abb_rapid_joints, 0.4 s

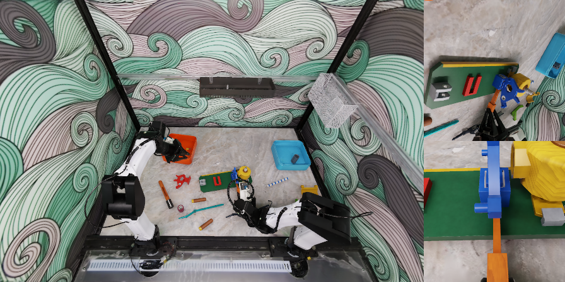R joints 64 90 19 25 43 36, 233 -91 36, 84 16 -51, 18 -98 -1, 13. L joints -2 97 83 -59 42 -41, 357 178 195, 20 -67 -71, 45 -58 68, 20. Camera -135 54 887, 65 0 -76, 1 -100 1
T_ROB_R: MoveAbsJ [64.2,89.5,18.8,25.2,42.7,35.7], vmax, fine, tool0;
T_ROB_R: g_MoveTo 13.4;
T_ROB_L: MoveAbsJ [-1.7,96.7,83.1,-58.9,41.6,-41.4], vmax, fine, tool0;
T_ROB_L: g_MoveTo 19.9;

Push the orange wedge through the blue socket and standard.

T_ROB_R: MoveAbsJ [61.6,91.5,20.0,27.6,40.6,32.9], vmax, fine, tool0;
T_ROB_R: g_MoveTo 8.2;
T_ROB_L: g_MoveTo 20.1;
